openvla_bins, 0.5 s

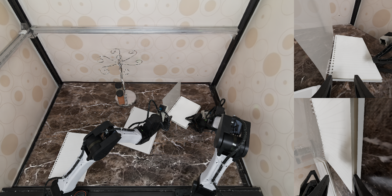R 255 143 995, -61 -1 79, 42 84 34, 42. L 123 109 977, 62 -37 69, 78 37 -51, 39. Camera 886, 1 -64 -77

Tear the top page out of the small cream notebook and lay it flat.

127 128 128 129 126 128 112 128 128 128 128 128 128 108
